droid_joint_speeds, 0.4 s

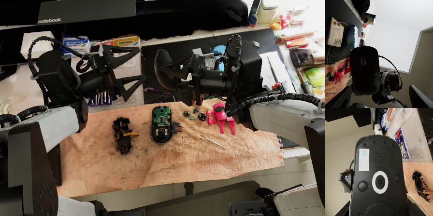R joints 15 90 34 38 -55 89, 321 18 155, 32 93 -18, -29 -9 -95, 62. L joints 6 93 36 41 73 -88, 352 85 175, 38 -92 -8, 24 2 97, 85. Camera 5 12 692, 41 4 -91, -7 -100 -7

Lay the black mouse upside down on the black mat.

[0.05, -0.11, 0.28, -0.79, 0.33, -0.50, 0.40, 0.36, -0.40, -0.14, -0.31, -0.05, 0.05, 0.09]
